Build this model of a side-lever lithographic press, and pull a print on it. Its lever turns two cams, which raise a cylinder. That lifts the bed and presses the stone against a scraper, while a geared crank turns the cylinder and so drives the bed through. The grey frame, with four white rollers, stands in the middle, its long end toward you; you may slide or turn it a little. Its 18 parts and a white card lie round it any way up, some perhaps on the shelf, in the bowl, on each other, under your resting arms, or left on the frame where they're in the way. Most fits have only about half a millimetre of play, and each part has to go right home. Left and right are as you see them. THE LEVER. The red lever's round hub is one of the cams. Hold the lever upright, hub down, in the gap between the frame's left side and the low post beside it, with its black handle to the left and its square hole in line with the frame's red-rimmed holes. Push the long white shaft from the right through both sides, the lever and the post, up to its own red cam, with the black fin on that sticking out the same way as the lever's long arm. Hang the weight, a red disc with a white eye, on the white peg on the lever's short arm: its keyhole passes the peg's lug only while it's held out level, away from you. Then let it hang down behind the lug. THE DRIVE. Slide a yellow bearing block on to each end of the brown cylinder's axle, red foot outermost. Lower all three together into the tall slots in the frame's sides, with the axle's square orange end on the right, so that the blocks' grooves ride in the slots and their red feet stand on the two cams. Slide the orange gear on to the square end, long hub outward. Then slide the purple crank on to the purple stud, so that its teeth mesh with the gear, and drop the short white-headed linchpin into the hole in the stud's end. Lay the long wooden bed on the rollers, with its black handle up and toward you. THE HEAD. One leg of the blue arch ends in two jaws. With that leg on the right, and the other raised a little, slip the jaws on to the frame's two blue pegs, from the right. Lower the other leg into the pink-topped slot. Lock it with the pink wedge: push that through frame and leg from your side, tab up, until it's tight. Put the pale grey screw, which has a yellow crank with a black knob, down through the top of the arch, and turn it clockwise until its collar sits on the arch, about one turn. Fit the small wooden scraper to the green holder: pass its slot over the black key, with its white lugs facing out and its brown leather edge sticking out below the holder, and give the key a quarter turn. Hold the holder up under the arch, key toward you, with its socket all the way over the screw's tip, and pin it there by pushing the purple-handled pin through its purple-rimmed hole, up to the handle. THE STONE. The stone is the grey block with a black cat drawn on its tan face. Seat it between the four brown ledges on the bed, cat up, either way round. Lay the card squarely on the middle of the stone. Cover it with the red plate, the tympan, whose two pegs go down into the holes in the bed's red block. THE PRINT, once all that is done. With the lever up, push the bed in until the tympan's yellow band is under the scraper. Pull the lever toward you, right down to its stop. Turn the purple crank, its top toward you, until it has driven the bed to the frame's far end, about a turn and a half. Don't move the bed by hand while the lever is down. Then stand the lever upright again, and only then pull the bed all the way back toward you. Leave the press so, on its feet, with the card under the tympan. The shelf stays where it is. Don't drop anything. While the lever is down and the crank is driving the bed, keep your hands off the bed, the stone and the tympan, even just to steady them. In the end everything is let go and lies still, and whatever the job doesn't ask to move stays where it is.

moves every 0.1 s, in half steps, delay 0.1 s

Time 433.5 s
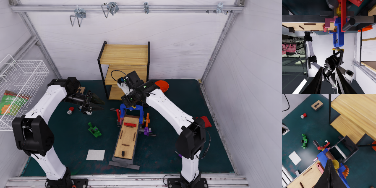C549 R475660384456580540573506568000 L447654369592538495508494600031

R573512512504512489500
R583514505501514485500
R592518499500516482500
R593522503497518478500
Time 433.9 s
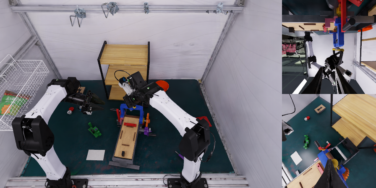C549 R477658383451577541571508570000 L447654369592538495508494600031

R586530508494518477500
R564536509491514478500
R533526502492506485500
R518512490496502491500
